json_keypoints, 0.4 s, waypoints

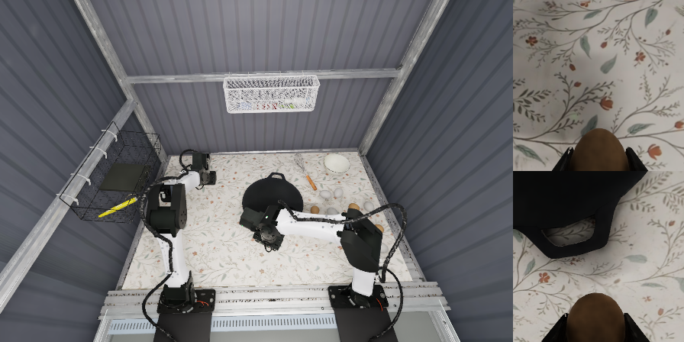R 190 5 74, 17 -1 -99, -47 -88 -7, 41. L 527 283 58, 59 -2 -81, -6 -100 -2, 41. Camera -132 45 890, 64 0 -77, -2 -100 -2
{"right": {"points": [170.1, 6.2, 192.0, 204.7, 31.9, 75.9, 175.9, -21.6, 71.5]}, "left": {"points": [455.9, 285.7, 154.9, 525.3, 253.0, 57.8, 528.7, 313.6, 58.8]}}

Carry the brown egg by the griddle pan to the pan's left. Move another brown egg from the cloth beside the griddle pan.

{"right": {"points": [165.3, 46.9, 175.7, 198.5, 63.4, 58.0, 169.9, 13.5, 57.0]}, "left": {"points": [518.8, 320.0, 157.6, 590.5, 288.6, 62.3, 593.0, 345.1, 62.3]}}
